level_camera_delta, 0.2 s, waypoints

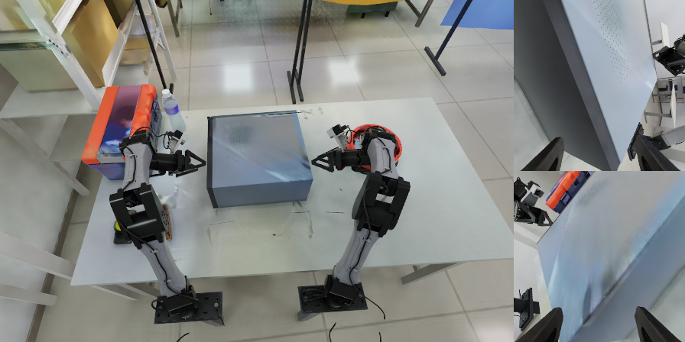R 207 771 540, -87 42 24, 47 60 64, 68. L -212 769 517, 82 52 24, 56 -79 -24, 67. Camera 956, -1 84 54, 100 1 0

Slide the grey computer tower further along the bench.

R513517513496503497499 L502508501490500501499
